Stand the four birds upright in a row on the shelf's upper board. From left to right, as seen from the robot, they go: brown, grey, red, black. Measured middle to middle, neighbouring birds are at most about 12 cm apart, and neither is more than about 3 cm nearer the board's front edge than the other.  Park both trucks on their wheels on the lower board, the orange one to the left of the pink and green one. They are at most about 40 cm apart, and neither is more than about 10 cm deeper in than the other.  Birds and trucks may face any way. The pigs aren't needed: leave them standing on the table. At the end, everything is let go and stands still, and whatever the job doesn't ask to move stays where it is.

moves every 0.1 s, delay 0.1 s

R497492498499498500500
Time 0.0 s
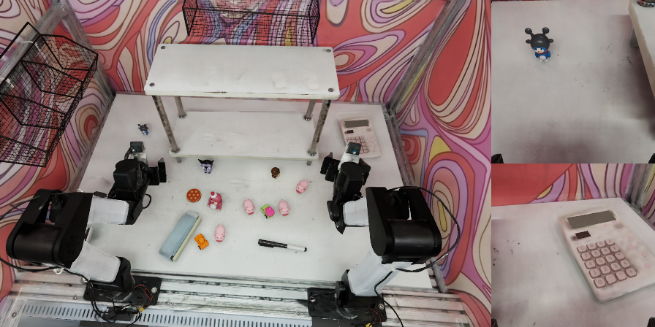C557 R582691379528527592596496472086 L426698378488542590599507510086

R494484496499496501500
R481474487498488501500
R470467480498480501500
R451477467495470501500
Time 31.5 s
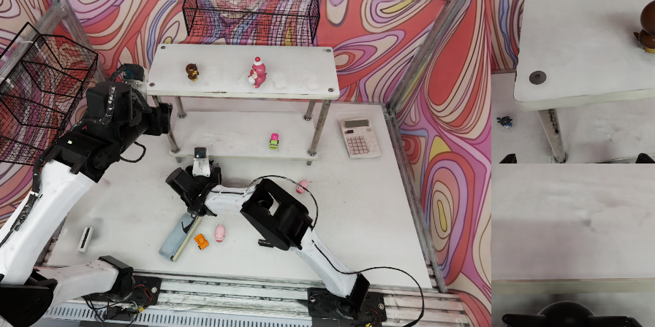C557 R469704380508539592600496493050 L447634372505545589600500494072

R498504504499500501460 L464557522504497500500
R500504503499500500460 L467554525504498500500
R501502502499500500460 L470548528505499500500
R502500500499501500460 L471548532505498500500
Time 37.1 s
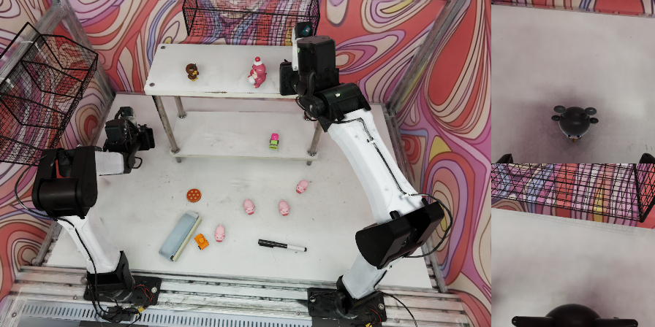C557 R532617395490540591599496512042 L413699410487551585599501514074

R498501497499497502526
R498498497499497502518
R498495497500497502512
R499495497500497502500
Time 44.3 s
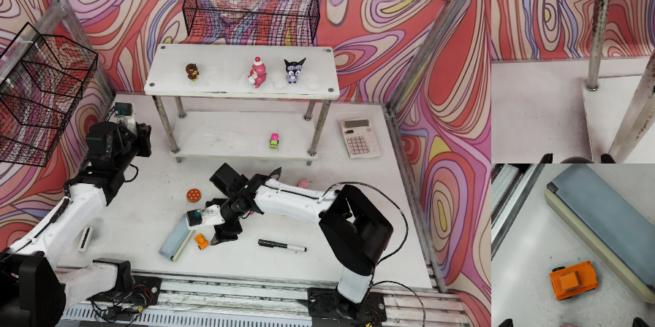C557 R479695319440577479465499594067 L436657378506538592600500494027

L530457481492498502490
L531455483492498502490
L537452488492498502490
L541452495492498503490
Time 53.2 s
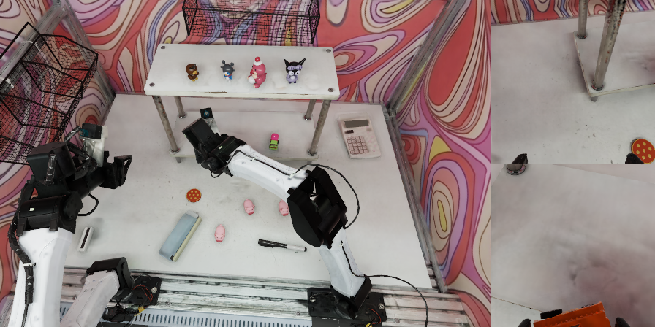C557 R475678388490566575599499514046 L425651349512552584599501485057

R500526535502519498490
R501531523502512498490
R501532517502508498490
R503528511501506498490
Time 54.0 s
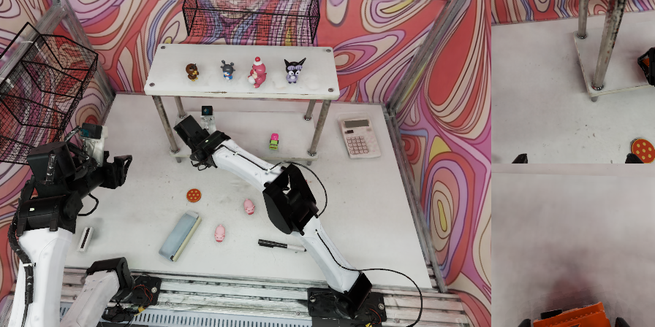C557 R474688396500566575600499500046 L425651349512552584599501485057

R503512507502503498505
R503512507502503498523
R504513507502503498515
R503512506502503498510
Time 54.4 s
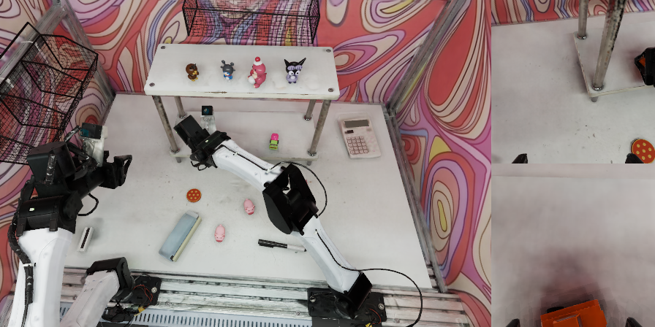C557 R474689397501565576600498499069 L425651349512552584599501485057

R502508504
R501504502
hold
hold
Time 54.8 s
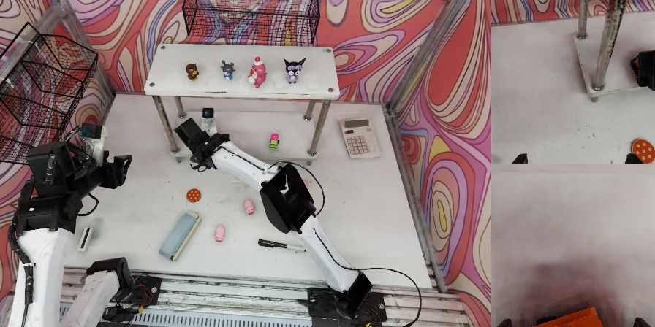C557 R475691398504564577600497497069 L425651349512552584599501485057

hold
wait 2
R500485489501500502500
R501470478502501503500
R506455465503500504500
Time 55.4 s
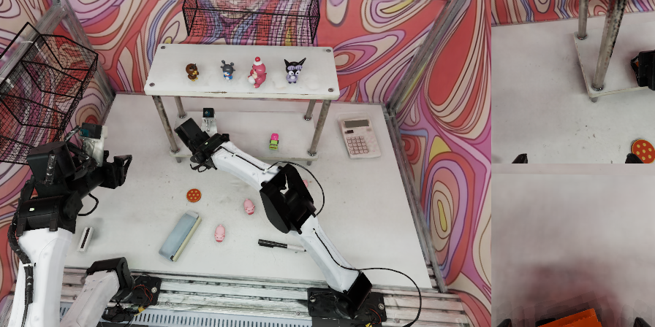C557 R476693397505564576600497496069 L425651349512552584599501485057

R509435457505498506500
R523426455507497507500
R535425460509496507500
R552436464509497506500
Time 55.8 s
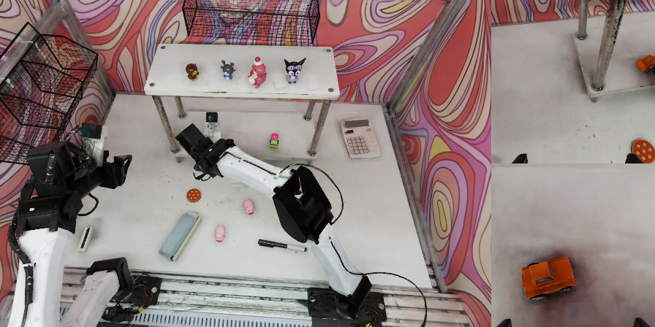C557 R482679383502563578600499498069 L425651349512552584599501485057

R561446467508496504500
R569457469507496502500
R572462471506495501500
R571465469506494500500
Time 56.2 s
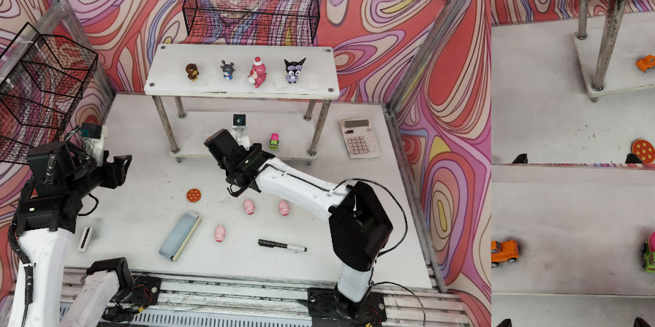C557 R505668371502559581600499498069 L425651349512552584599501485057

R568468467505492500500
R566472466504490500500
R566476465504489499500
R564480465503488499500
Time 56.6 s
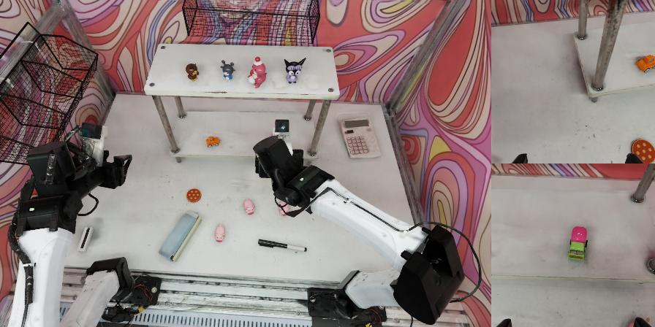C557 R530659360500554584600500500069 L425651349512552584599501485057

R561484463501487498500
R557488464500486497500
R553493464499485496500
R544498468498485496500
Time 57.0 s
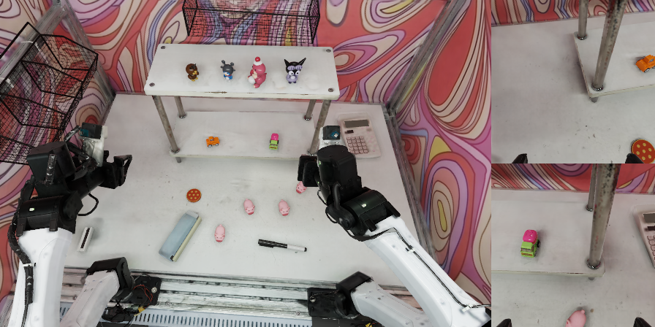C557 R554651350499549587600500501069 L425651349512552584599501485057

R535500471497485497500
R526501476497485498500
R521499478498486499500
R516496483500489500500
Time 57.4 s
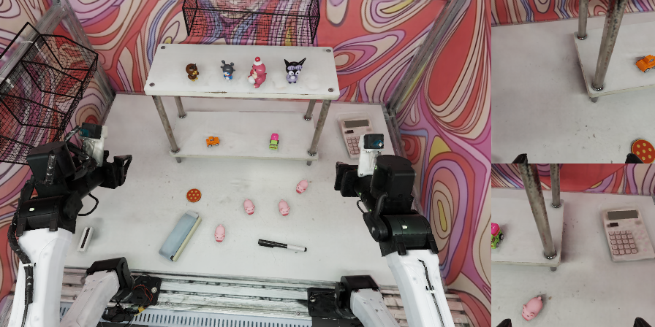C557 R572650343501550587600498500069 L425651349512552584599501485057

R513491486502492500500
R501488490503491500500
R492487493504491500500
R486487495504490500500
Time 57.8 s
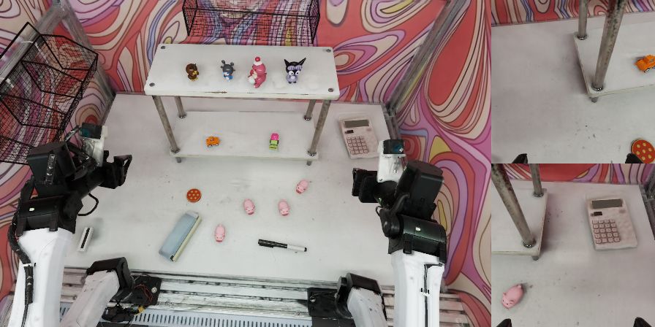C557 R579650341501552586600498500069 L425651349512552584599501485057

R487489495504492500500
R488489495504493500500
R490489495504494500500
R491491496503495500500
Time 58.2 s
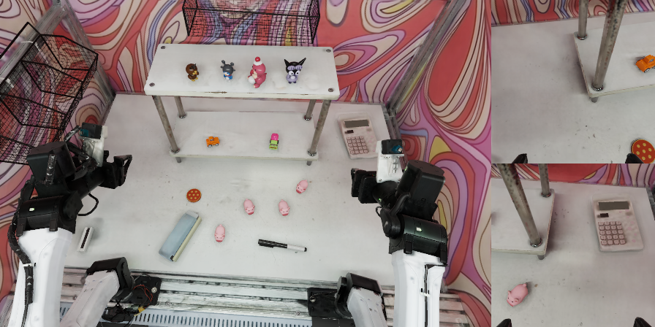C557 R577650341498551586600498504069 L425651349512552584599501485057

R494493497502496500500
R497496499
hold
R500502501
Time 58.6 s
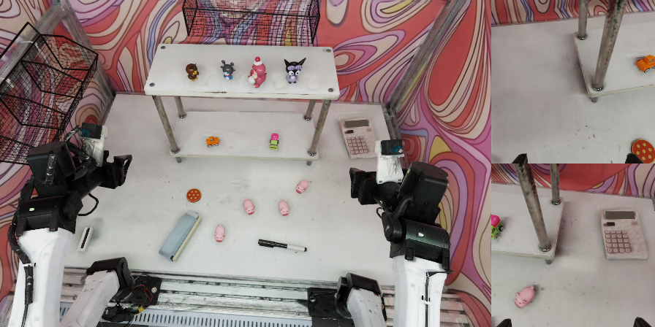C557 R575647339494548587600498508069 L425651349512552584599501485057

R501503501
R502503501
R501502501
R501502501
R501502500
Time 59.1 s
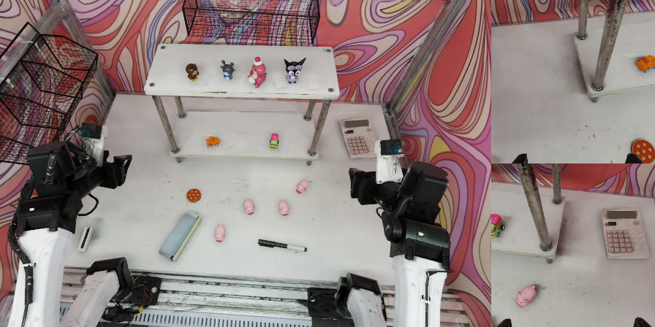C557 R575647340494549587600498508069 L425651349512552584599501485057

hold
hold
hold
hold
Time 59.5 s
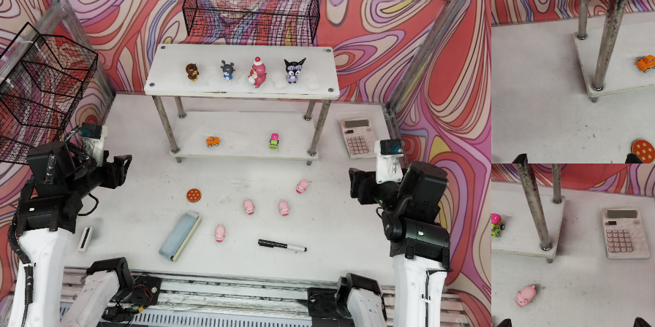C557 R575647340494549587600498508069 L425651349512552584599501485057

hold
hold
hold
hold
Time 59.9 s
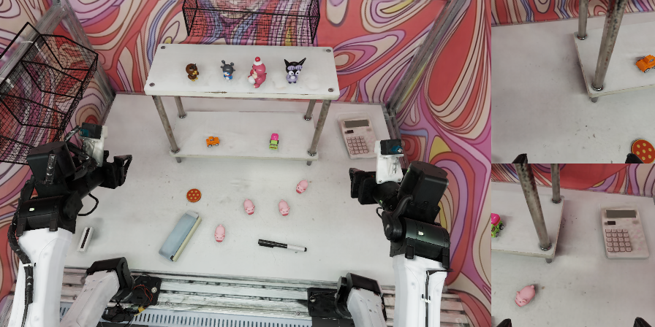C557 R576647340495549587600498507069 L425651349512552584599501485057

hold
hold
hold
hold
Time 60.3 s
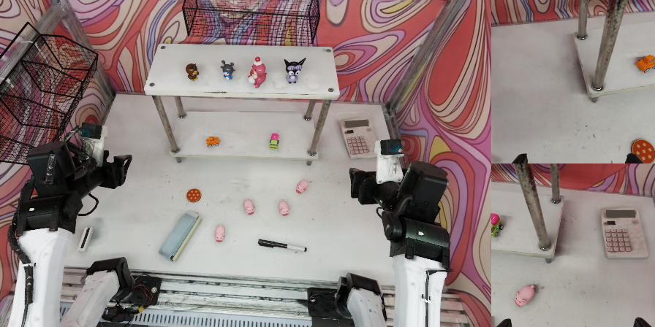C557 R576647340495549587600498507069 L425651349512552584599501485057

done
